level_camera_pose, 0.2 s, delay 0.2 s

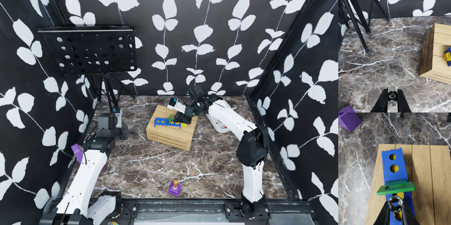R 40 685 509, -67 73 9, 22 8 97, 19. L -228 662 439, 2 66 75, 100 0 -3, 12. Camera 871, 1 78 63, 100 -1 0
R510671377433573509522508597019 L443666360502566575600500497012

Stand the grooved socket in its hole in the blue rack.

R510674377432573510522507597012 L443666360502566575600500497006
